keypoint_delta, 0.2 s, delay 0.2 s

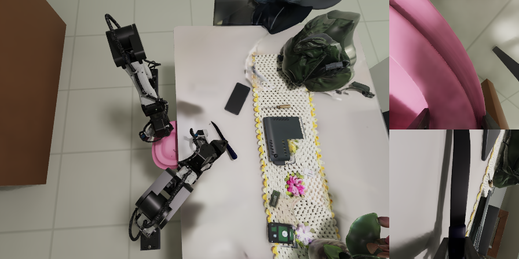R 137 872 161, 70 46 54, 33 -88 34, 17. L -151 949 238, 7 98 -18, -65 18 74, 51. Camera 897, 0 97 25, 100 0 0

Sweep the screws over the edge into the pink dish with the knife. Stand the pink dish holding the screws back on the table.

R452504477505495494495526485 L500500500525493472476507528
